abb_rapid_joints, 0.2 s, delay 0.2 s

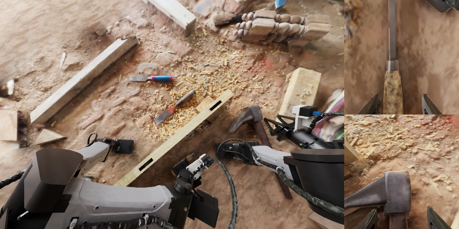R joints -82 73 38 -65 -51 -101, 151 -435 106, 76 22 -62, 26 -97 -3, 62. L joints -108 108 73 -43 -20 -56, -62 -75 56, 27 -29 -92, -75 -66 -1, 54. Camera 48 -3 568, 23 3 -97, 4 -100 -2
T_ROB_R: MoveAbsJ [-81.8,72.7,37.7,-65.1,-51.2,-100.9], vmax, fine, tool0;
T_ROB_R: g_MoveTo 61.7;
T_ROB_L: MoveAbsJ [-107.5,108.0,73.4,-43.3,-20.4,-56.5], vmax, fine, tool0;
T_ROB_L: g_MoveTo 53.8;

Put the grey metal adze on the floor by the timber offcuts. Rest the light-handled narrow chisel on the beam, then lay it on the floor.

T_ROB_R: MoveAbsJ [-83.7,70.8,45.1,-76.3,-42.6,-104.7], vmax, fine, tool0;
T_ROB_R: g_MoveTo 62.1;
T_ROB_L: MoveAbsJ [-107.7,103.2,81.8,-56.0,-21.7,-56.4], vmax, fine, tool0;
T_ROB_L: g_MoveTo 53.9;
